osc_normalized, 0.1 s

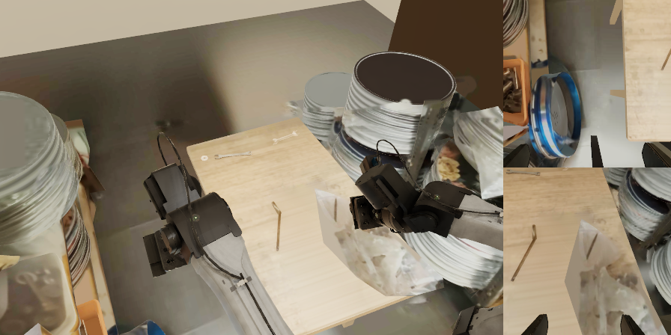R 309 -128 222, 71 -15 -69, -15 -99 5, 60. L 279 278 302, 48 0 -88, 1 -100 0, 92. Camera -154 320 933, 66 -25 -71, -35 -94 1

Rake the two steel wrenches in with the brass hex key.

[0.018, 0.072, -0.049, -0.007, -0.034, -0.022, -0.21, 0.000, 0.000, 0.000, 0.000, 0.000, 0.000, -1.00]
